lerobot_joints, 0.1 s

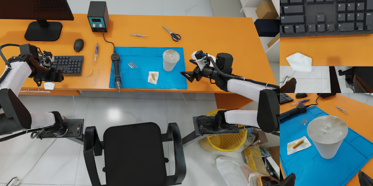R joints 7 71 22 15 -38 -21, 296 -258 110, 57 70 -43, 77 -64 -1, 91. L joints 14 73 47 -48 5 15, 253 449 88, 29 -1 -96, -3 -100 0, 83. Camera -185 15 841, 42 -2 -91, -2 -100 1
{"right_j1.pos": 6.9, "right_j2.pos": 70.9, "right_j3.pos": 22.2, "right_j4.pos": 14.8, "right_j5.pos": -38.1, "right_j6.pos": -21.3, "right_grip.pos": 99, "left_j1.pos": 13.6, "left_j2.pos": 72.7, "left_j3.pos": 47.4, "left_j4.pos": -48.4, "left_j5.pos": 4.9, "left_j6.pos": 15.0, "left_grip.pos": 91}

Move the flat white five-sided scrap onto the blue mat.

{"right_j1.pos": 6.8, "right_j2.pos": 70.8, "right_j3.pos": 22.3, "right_j4.pos": 14.9, "right_j5.pos": -38.1, "right_j6.pos": -21.2, "right_grip.pos": 100, "left_j1.pos": 20.7, "left_j2.pos": 78.3, "left_j3.pos": 50.8, "left_j4.pos": -49.2, "left_j5.pos": 5.7, "left_j6.pos": 20.6, "left_grip.pos": 91}
